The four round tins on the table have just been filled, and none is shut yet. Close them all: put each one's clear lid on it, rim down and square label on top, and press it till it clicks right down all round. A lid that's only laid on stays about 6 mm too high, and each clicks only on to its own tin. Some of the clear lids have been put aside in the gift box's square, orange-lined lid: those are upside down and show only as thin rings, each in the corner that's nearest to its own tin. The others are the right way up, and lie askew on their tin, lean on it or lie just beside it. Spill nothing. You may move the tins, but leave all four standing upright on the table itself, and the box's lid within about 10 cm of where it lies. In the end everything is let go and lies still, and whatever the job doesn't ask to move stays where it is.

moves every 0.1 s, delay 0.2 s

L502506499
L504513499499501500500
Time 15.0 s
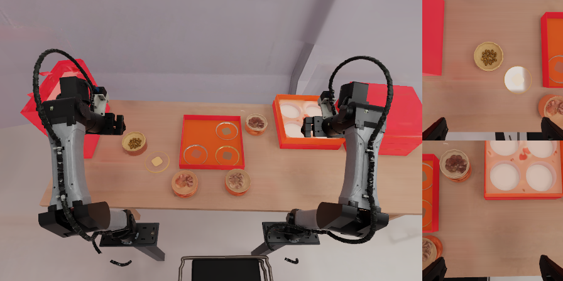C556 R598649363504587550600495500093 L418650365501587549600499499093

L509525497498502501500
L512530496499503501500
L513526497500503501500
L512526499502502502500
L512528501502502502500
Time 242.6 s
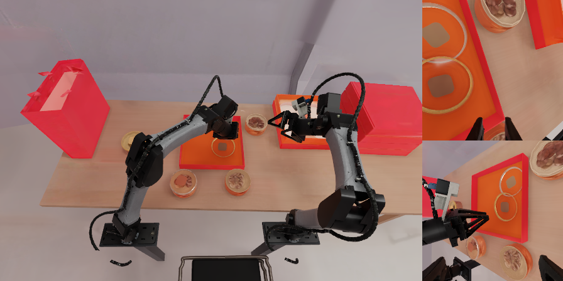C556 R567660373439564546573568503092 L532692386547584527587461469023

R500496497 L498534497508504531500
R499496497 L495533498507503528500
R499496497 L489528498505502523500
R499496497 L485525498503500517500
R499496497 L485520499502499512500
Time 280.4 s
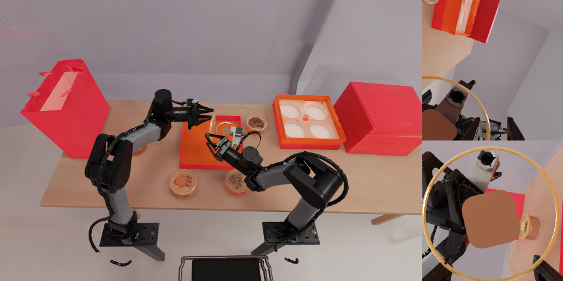C556 R502676370422494563510597521080 L509661389600505508501406535027

R509500499 L494502499
R521500496 L484502501
R530498493 L476502504
R533501490501499495500 L464502507
R528502487501498491500 L460502504499503500500
R520508483501495484500 L473503497498505501500
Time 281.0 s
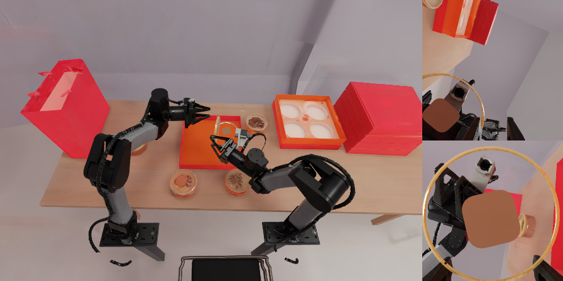C556 R510677368423496564511597520080 L503661393599504511500406535027

R515517481500494477500 L487503491498506501500
R513527481498493472500 L497503487498507501500
R513535481497493469500 L500502487498507500500
R514540481495493468500 L500501488498506500500
R515540481495493467500 L500501489498505500500
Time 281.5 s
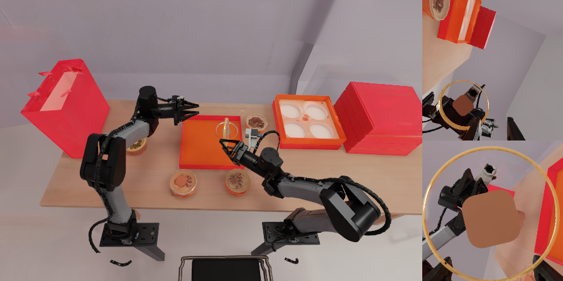C556 R518675362420505559525593527080 L495661395599504512500406535027

R515536480496493467500 L500501490498505501500
R515529481498493468500 L500501490498505500500
R517526481498493469500 L500501490498505500500
R518526481498493469500 L500501490498505500500
R519526480498494468500 L500501490498505500500
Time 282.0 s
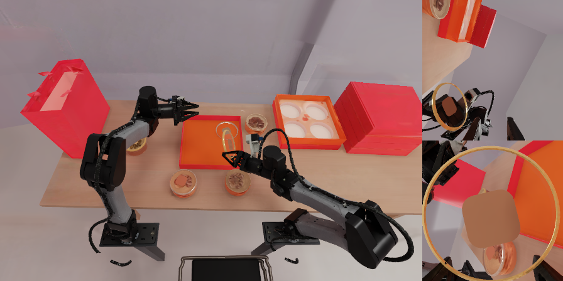C556 R524684353423537552556577529080 L495661395599504512500406535027

R520524480499494468500 L500501490498505500500
R520523480500494468500 L500501490498505500500
R521522480500494469500 L500501490498505500500
R522521481500494469500 L500501490498505500500
R523519481500495469500 L500501491498504501500
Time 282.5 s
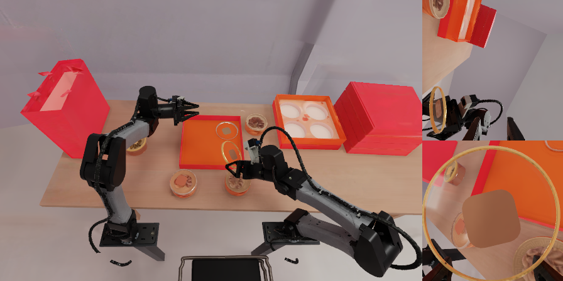C556 R530691347434559546574557534080 L495661394599504511500406535027

R524516482501495469500 L500502494498503501500
R525516482501495469500 L500502496
R526515483502495469500 L500503498
R526516483501495468500 L500503499
R525517485501496470500 L500502499
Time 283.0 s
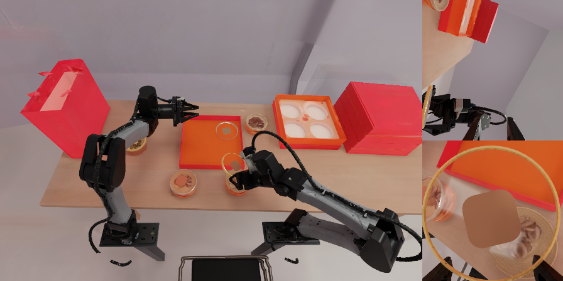C556 R535697339453578541585530543080 L495661392600504508501407536027

R524517489501497472500 L500502499
R521512494502499479500 L500502500
R516509500502500485500 L500502500
R510508504503501491500 L500502500
R507509504502500493500
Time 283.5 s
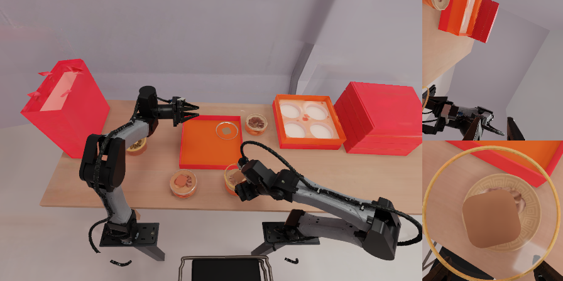C556 R542703332475589539587503549080 L495661392600504507501407537027

R505511504502500494500
R505512503501500495500
R504513503501500495500
R504512503501500495500
R504510503502500496500
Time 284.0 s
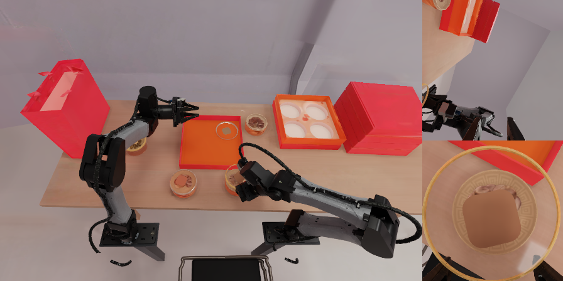C556 R542706333478589539587500549080 L495662392600505507502407537027

R504507503502500496500
R504504503502500496500
R504502503502500496500
R505503502501500496500
R505503501501500496500
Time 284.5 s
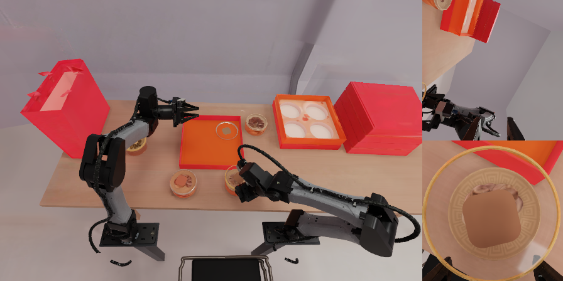C556 R542708334478589540587500549080 L495662392600505507502407537027

R505503501501500496500
R505503501501500496500
R505503501501500496500
R505503501501500496500
R505503501500500496500
R504503500500500497500
R503502499
R502501499
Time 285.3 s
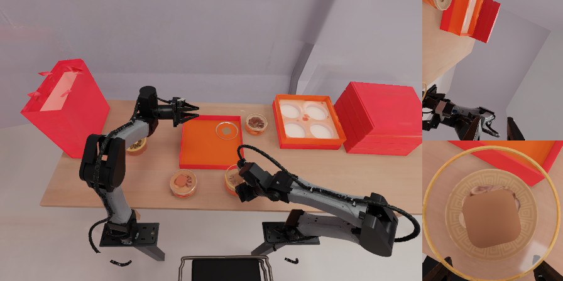C556 R542708334479589541587497549080 L495662392600505507502407537027

R502501499
R502501499
R502501499
R502501499
R502501499
R502502499
R502501499
R502501499
R501501499
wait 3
R500503498
R500506498
R499508497
R498508498
R497504500
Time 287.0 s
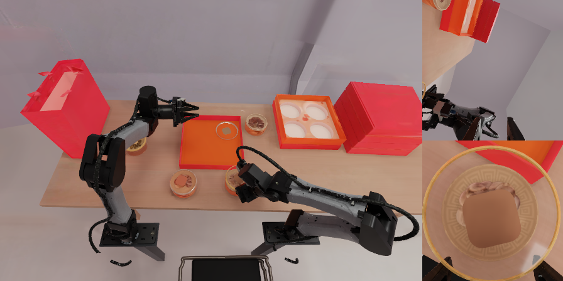C556 R543709333481590540586495550080 L495662392600505507502407537027

R497502502
R498501502
R498501501
hold
hold
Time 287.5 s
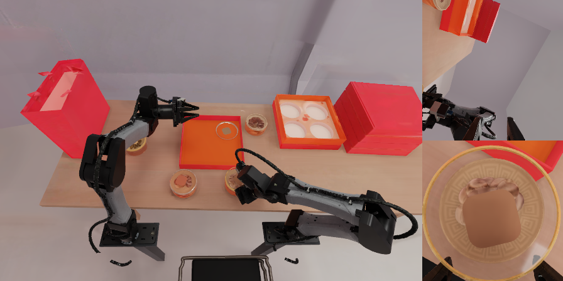C556 R543711333481590540586495551080 L495662392600505507502407537027

hold
hold
R499503501
R499506501501501502500
R499506501502501502504
R498506501500501501500
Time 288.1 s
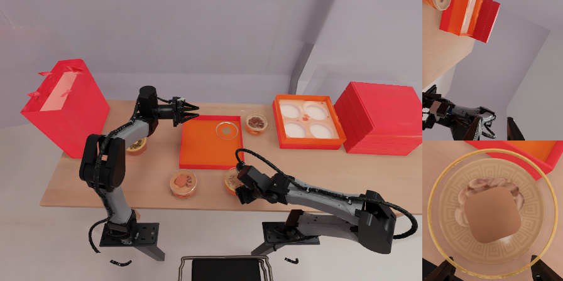C556 R543711333481589541587495550076 L495662392600505507502407537027

R497504502498500500504
R500500500500500500504
R500500500
R499498500501500501505
hold
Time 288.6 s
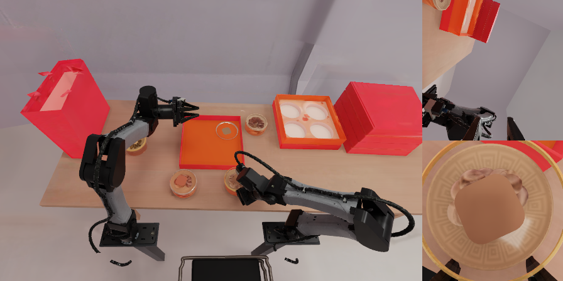C556 R543715333483590540587495549066 L495662392600505507502407537027

R499498501
R500498501
R500498501
R500498501
R500498501
R500498501
R500498501
R500498501
R500498501
hold
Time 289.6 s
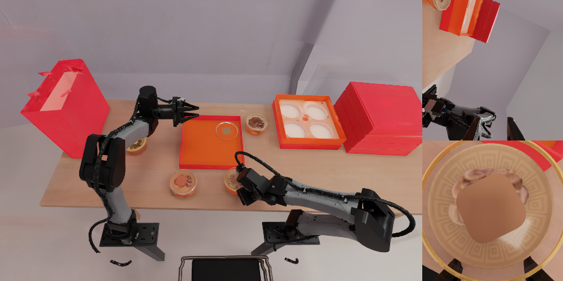C556 R543714332482590540587495550063 L495662392600505507502407537027

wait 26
R501496498
R502492495
R502480494
R502471494
R502471497499500499504
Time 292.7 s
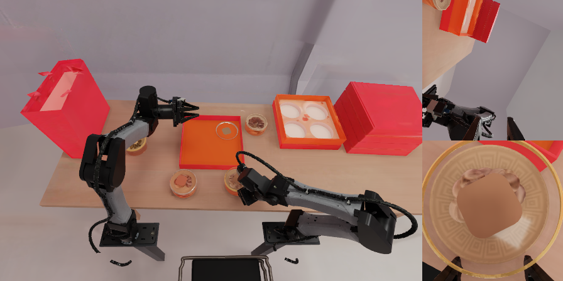C556 R544712332482589541587495550063 L495662392600505507502407537027

R505477499
R508489502497500497504
R509497506497500497504
R507501508497499498500
R503501508498498499504
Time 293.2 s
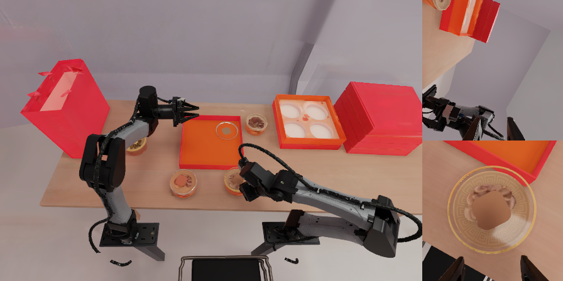C556 R544702333481589542587495549055 L495662392600505507502407537027

R499501507498497500500
R498501507498497500504
R497500508498497501504
R496500509499497501504
R495500507499497502504
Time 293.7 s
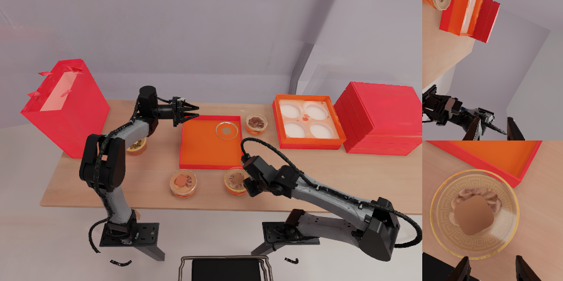C556 R547702337484590541588494548045 L495662392600505507502407537027

R494500504499497502504
R494500502499497502504
R494499502499498502504
R494500502499498502504
R494500502499499502504
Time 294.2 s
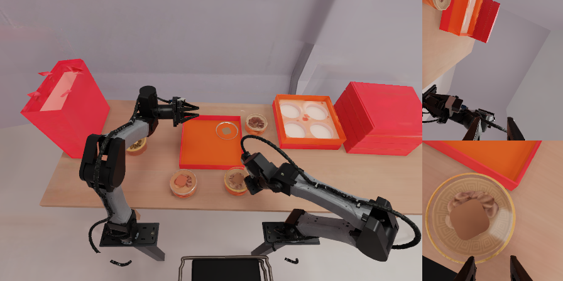C556 R547702338484590541587493549035 L495662392600505507502407537027

R495500501499499502504
R495500501500499502504
R495500501500499502504
R495500501500499502504
R495500501499499502504
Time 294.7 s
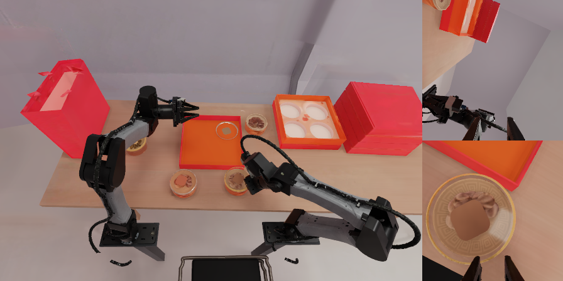C556 R547702338484590540587493549024 L495662392600505507502407537027

R495500501499499502504
R495500501499499502504
R496500501499499502504
R496500501500499502504
R496500501500499502504
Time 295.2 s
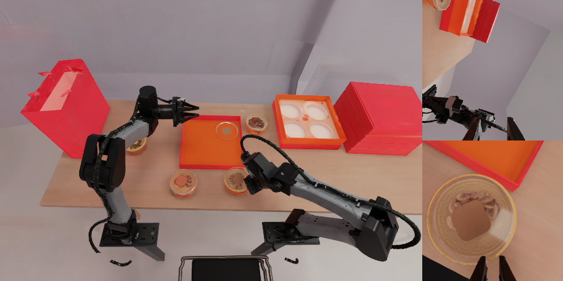C556 R547702338484590540587494549014 L495662392600505507502407537027

R496500501500499501504
R497501501499499501504
R497501500499499501504
R497501500499499501504
R497501500499499501504
